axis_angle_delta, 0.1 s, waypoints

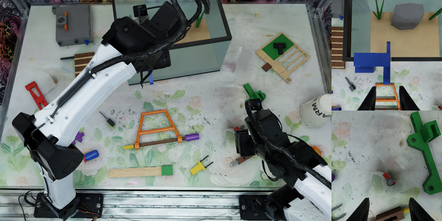R 204 -224 83, 49 7 -87, 15 -99 0, 57. L 371 63 236, 48 8 -87, 18 -98 1, 35. Camera -1 3 844, 34 2 -94, 1 -100 -2

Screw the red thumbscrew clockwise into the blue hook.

right position: 0.0 -0.1 0.0; rotation: -0.43 -0.69 -0.58 0.2
left position: 0.0 0.0 0.1; rotation: -0.70 0.22 -0.68 0.1; gripper: 3.5
